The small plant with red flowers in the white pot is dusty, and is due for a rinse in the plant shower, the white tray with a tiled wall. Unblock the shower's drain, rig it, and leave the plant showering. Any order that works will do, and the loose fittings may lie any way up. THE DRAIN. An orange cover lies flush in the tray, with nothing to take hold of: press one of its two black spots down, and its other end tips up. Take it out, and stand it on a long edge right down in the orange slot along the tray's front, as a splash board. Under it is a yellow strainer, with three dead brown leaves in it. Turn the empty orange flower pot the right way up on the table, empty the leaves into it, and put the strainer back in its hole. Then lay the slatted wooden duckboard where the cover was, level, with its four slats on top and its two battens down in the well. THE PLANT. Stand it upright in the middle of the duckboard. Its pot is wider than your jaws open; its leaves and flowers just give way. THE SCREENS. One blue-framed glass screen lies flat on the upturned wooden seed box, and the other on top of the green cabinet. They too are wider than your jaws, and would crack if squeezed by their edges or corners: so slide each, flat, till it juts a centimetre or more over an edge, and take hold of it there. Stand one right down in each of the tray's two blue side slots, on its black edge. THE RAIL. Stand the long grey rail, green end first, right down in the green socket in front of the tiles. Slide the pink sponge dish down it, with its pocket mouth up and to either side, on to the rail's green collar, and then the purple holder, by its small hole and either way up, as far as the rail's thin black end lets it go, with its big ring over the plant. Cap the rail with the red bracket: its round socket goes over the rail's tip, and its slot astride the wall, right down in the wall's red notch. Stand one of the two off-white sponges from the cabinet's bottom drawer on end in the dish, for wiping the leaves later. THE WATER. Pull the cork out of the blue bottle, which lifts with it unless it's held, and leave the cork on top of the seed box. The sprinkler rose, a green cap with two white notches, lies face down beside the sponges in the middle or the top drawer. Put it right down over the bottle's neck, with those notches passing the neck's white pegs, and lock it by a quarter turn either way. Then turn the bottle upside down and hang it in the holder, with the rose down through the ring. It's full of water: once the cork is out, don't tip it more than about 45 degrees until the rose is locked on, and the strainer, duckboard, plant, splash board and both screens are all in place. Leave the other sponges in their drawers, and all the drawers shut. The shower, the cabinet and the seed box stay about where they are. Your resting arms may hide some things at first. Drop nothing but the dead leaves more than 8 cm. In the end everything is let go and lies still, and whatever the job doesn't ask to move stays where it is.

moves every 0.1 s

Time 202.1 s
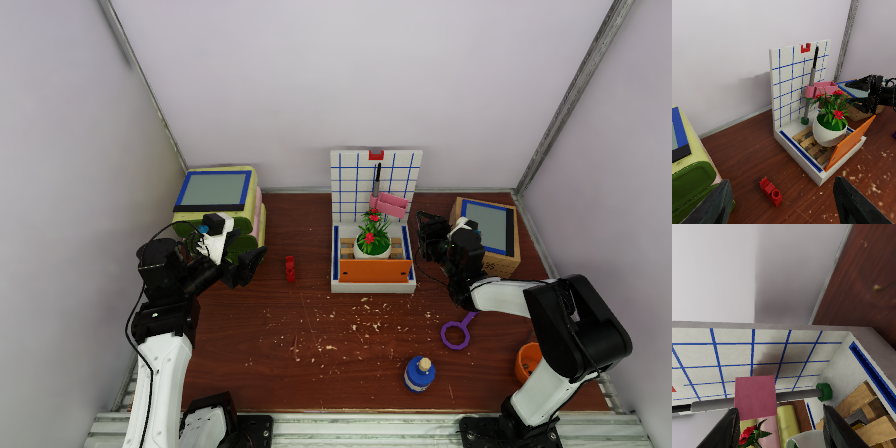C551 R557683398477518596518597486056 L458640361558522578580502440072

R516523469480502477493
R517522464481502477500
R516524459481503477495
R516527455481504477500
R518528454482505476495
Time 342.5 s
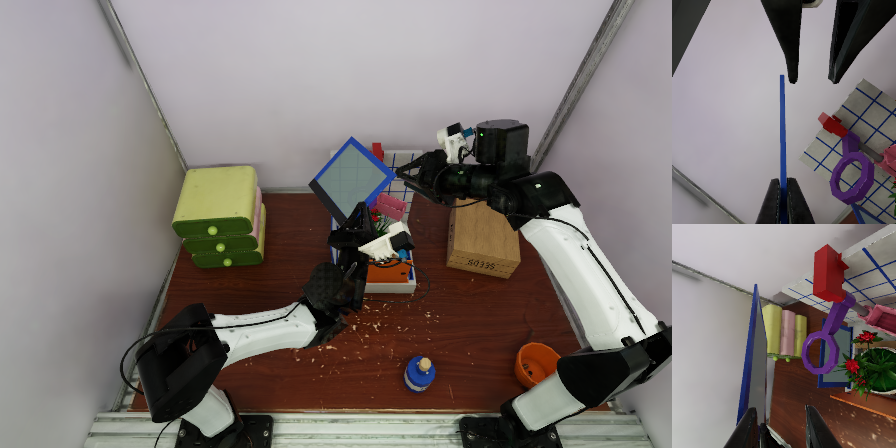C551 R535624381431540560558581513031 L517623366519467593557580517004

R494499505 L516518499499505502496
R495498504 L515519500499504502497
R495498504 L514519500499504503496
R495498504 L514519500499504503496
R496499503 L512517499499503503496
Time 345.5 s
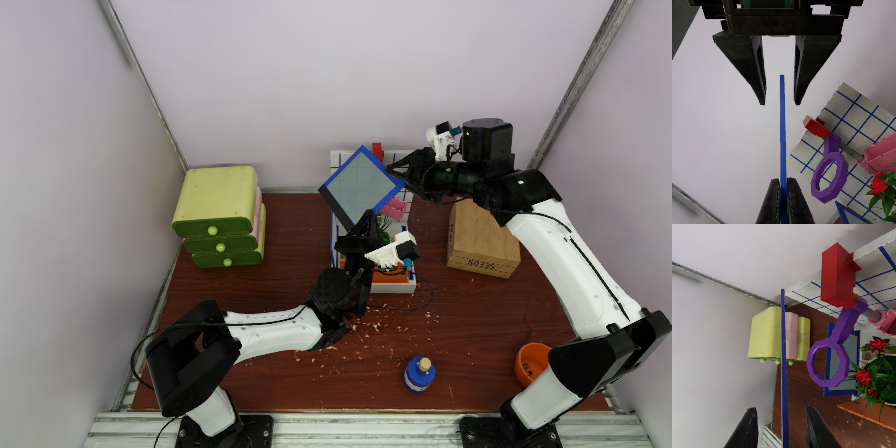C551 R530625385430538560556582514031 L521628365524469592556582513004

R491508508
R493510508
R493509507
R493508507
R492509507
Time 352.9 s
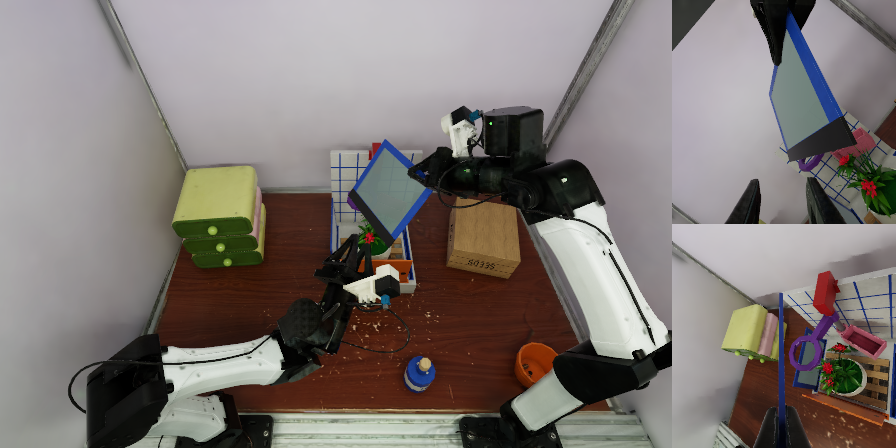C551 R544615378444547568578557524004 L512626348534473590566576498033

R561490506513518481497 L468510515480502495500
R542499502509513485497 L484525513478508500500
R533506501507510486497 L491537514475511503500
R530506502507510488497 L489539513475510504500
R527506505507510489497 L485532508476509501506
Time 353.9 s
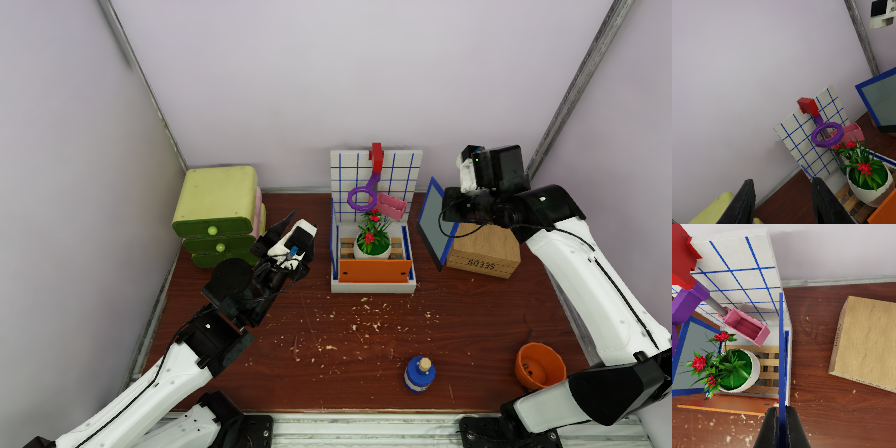C551 R567642379485569571599516506004 L487619354544492590579551466039

R509503518515507493497 L484541501475509498500
R504502520517507493497 L485540500475510497500
R502500521518506494497 L485538499475509497500
R496499523522507496497 L485538498475510495500
R491496526526507498497 L485537498475510494500
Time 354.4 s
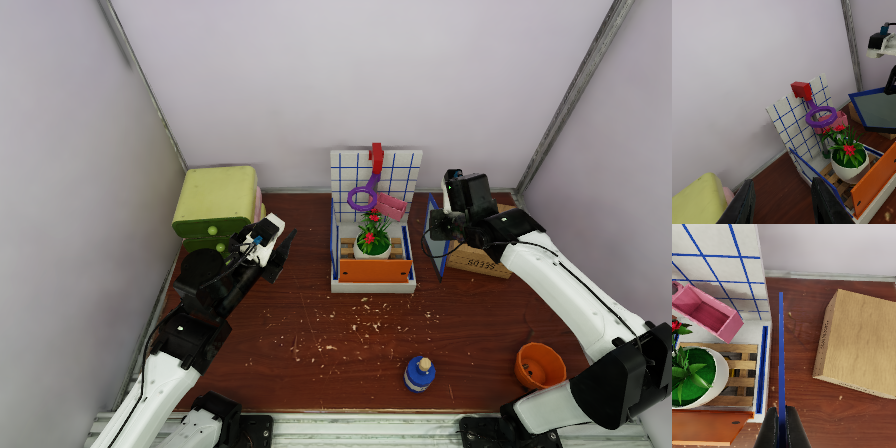C551 R567659382498569573600499504004 L477623355550503586579538452039

R488493527528506500497 L486538498476510494500
R482487526530506503497 L482539499475510492500
R479483526532506505497 L478540500474511490500
R480477523529505507497 L472542504475507489500
R484474521525505509497 L476541504476506489500
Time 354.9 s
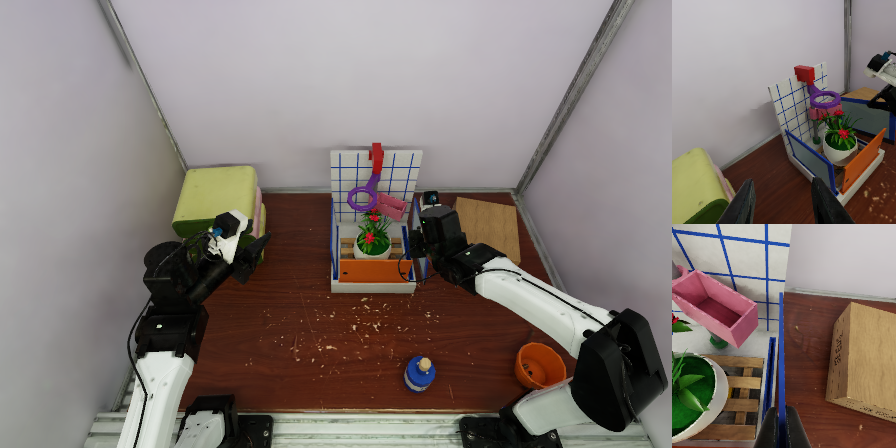C551 R560669385500555584600492505004 L464628358555511583580522444039

R490471520521505509497 L481540504478504490500
R493471517519505509497 L484537504480503491500
R494474514516505508497 L488534503482501493500
R496481511513504507497 L494530501485501494500
R498485510510504507497 L498527500486500496500
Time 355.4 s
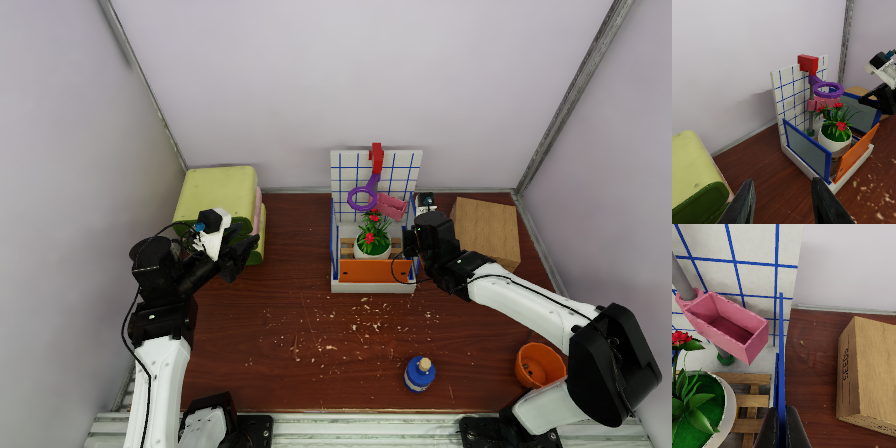C551 R557669388500547589600494503004 L458633360559514580579512440039

R500488508509504506497 L498526500487499496500
R500487508509504506497 L497526501487499497500
R500487508509504506497 L497527501487498497500
R499487508508504506497 L496527502487498497500
R499487508508503506497 L496525502488498497500
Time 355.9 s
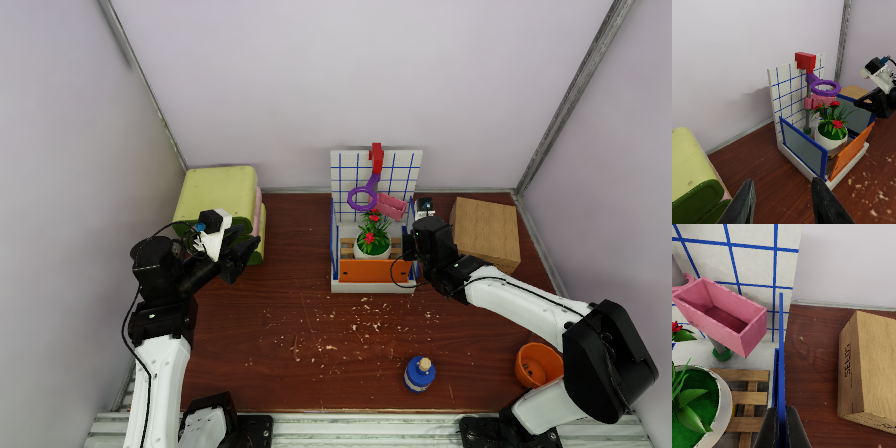C551 R557672387501547588600493503004 L458634360559517579579509439039

R499485508508503506497 L497522501490498498500
R499484507508503506497 L498516500492498498500
R499484507508503506497 L499509499495499499500
R499484507508503506497 L499504500
R499483507507503506497
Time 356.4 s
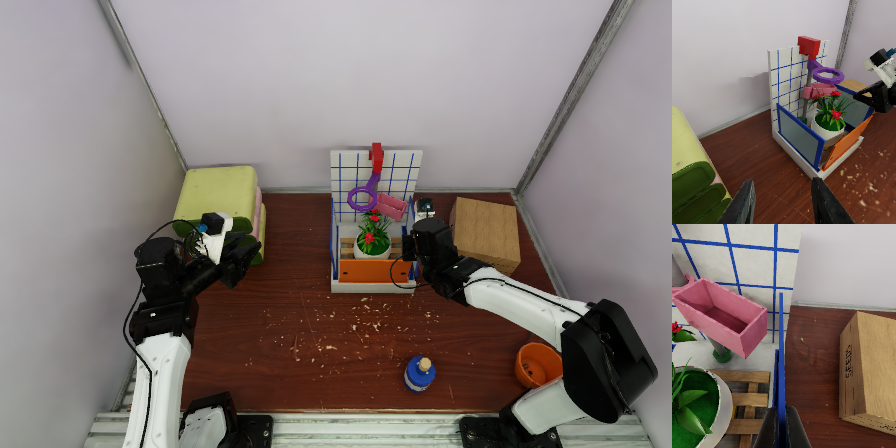C551 R557673388500546589600493503004 L458639360559522578579502439039

R500483507507503506497
R500484507507503505497
R499485506506503505497
R500488504504502504497
R500492502502501503497
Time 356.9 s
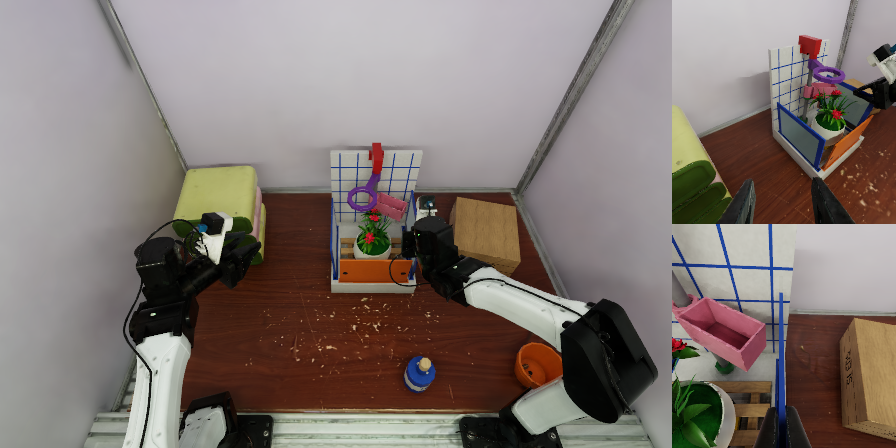C551 R557670389501542591600497500004 L458640360559523578580502439039

R500495501 L500498500
R500495501 L500498500
R500495501 L500498500
R500496501
R500496501
R499496501
R499496501
R499496500
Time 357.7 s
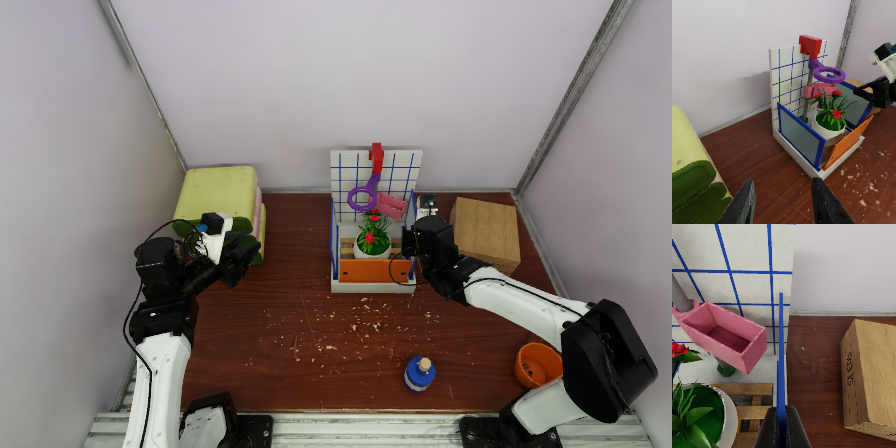C551 R557669389501541591600498500004 L458640360559523578580502439039

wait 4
R500501498501500501497
R500502497
R501504496
R501507494
R501508494
R501508494
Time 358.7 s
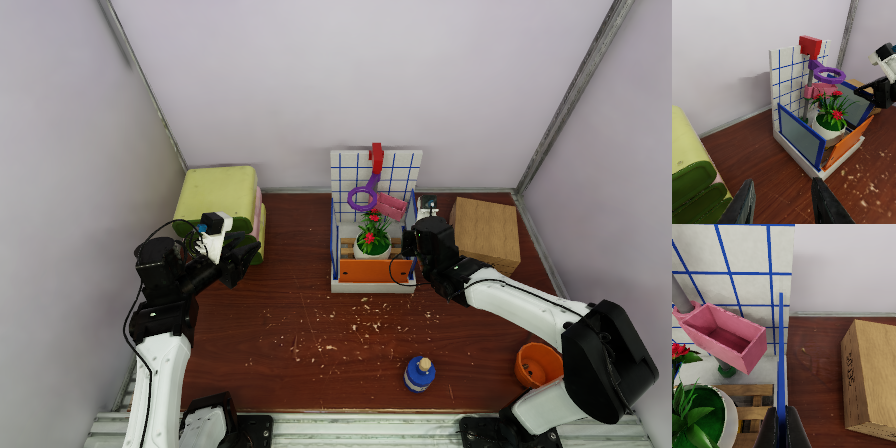C551 R557670389501540592600499500004 L458639360559522578580502439039

R501507495
R500505496
R500506496
R501506495
R501505496
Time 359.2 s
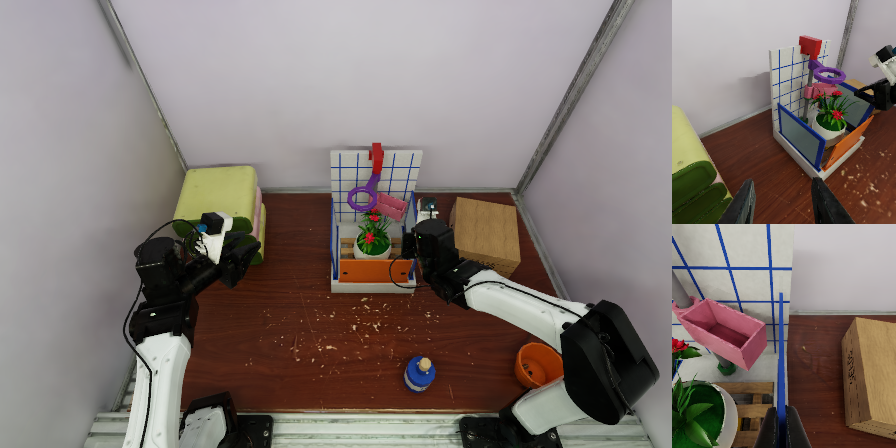C551 R557671388500540592600499500004 L458639360559522578580502439039

R501502498
hold
hold
hold
hold
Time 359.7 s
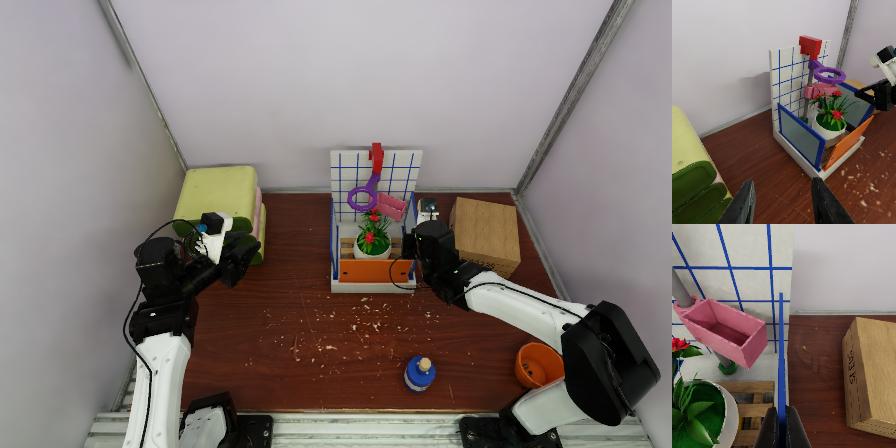C551 R557671388500540592600499500004 L458639360559522578580502439039

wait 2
R501503499
R500505499
R500506499
R500506500
R500506501499501500497
R499507501
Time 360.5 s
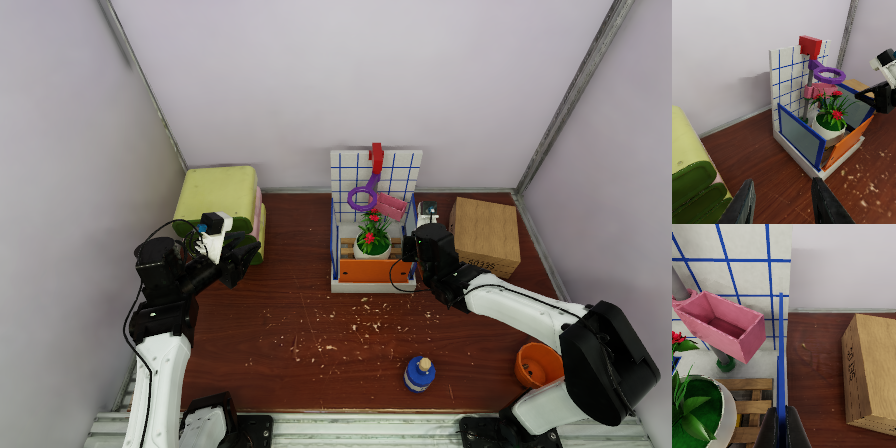C551 R557672387501540592600499500004 L458639360559522578580502439040

R499509500
R499511499498500499497
R500512497497500498497
R500512495496500498497
R499512495495500499497
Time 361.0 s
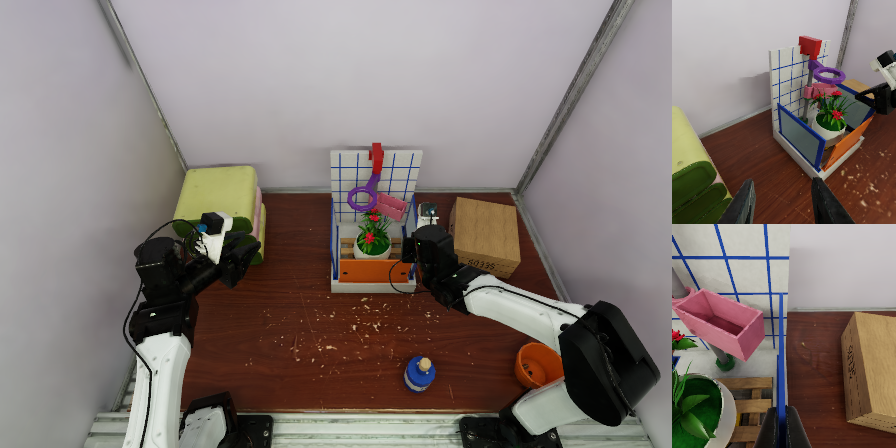C551 R558673387501540592600499499004 L458639360559522578580502439040

R500514495494500499497
R501516495492500498497
R501518497491499498497
R500520498489499498497
R500522501489498497497
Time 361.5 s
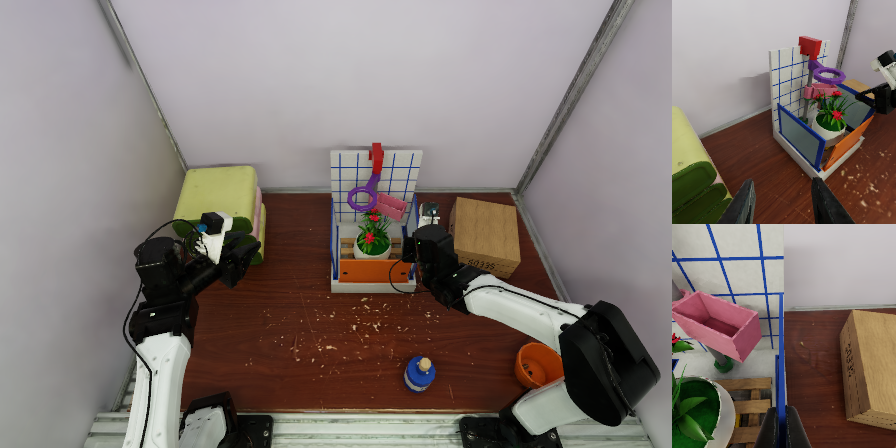C551 R558673387502540592600501497004 L458639360559522578580502439040

R499523503489497497497
R498524503489497496497
R497524504490497496497
R497524505490497496497
R497525506491497497497
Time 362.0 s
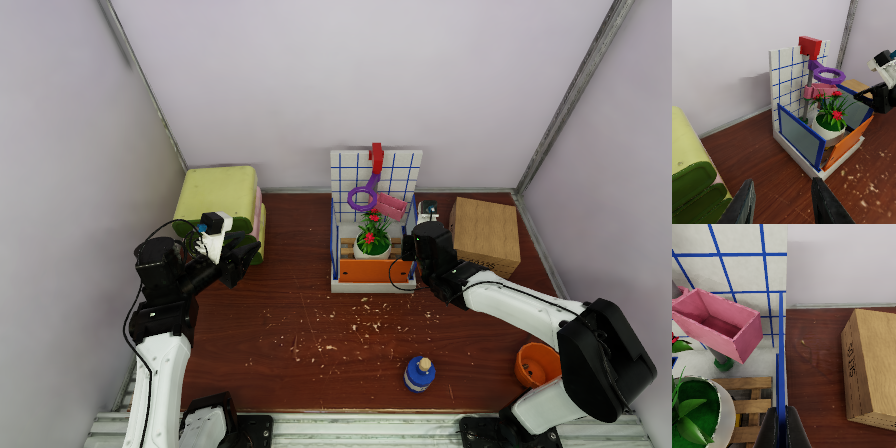C551 R558674388502542591600500498004 L458639360559522578580502439040

R497524505491497497497
R498523503492498498497
R499521502492499498497
R499517502493499498497
R500516502493499498497
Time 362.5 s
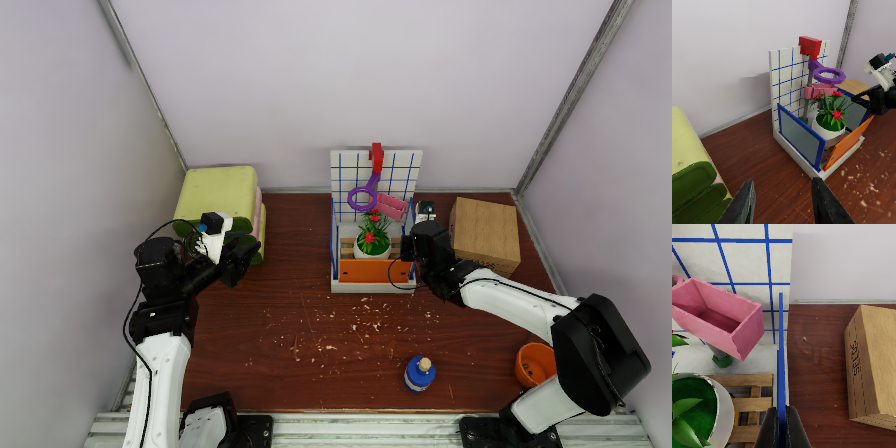C551 R557677389501545589600499499004 L458639360559522578580502439040

R500515501494499498497
R500510499496499499497
R500508498496499499497
R500509498497499499497
R500509498497499499497
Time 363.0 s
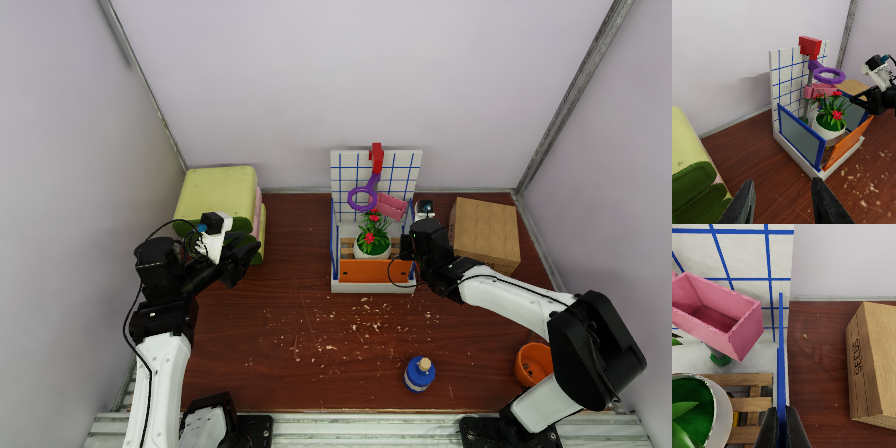C551 R557677390501547588600499499004 L458639360559522578580502439040

R501509497497500498497
R501508497497500498497
R501508497497500498497
R501508497
R501508497
R501508498
R501508497
R501506498 L513508496502505500500
R501503498 L525515492503511500500
R500501499 L535523488503516500500
R501502499498500499527 L538530485501518500510
